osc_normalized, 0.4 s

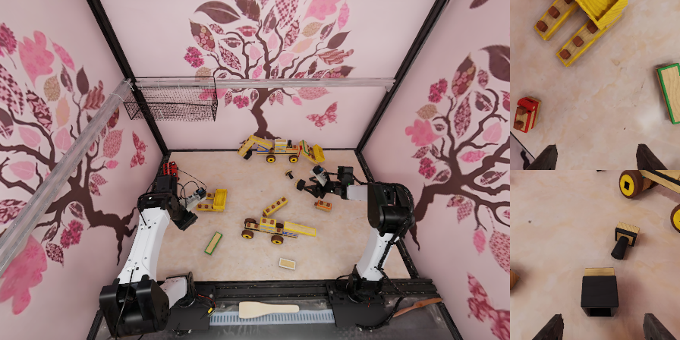R 457 -215 62, 52 69 -50, 80 -60 0, 59. L 251 316 160, 34 -6 -94, -70 -69 -21, 59. Camera -123 63 887, 63 -1 -77, -2 -100 0

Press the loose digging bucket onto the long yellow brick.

[0.052, 0.037, 0.003, 0.003, -0.016, 0.003, -0.29, 0.000, 0.000, 0.000, 0.000, 0.000, 0.000, -0.28]
